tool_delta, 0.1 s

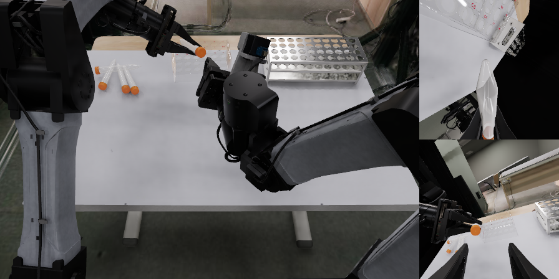R 23 376 443, -16 6 99, 91 39 12, 56. L -34 402 534, 84 55 1, 47 -72 51, 14. Camera 559, 0 81 59, 100 0 0

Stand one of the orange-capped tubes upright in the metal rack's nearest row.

R516490511507509509499 L485520511491491492486
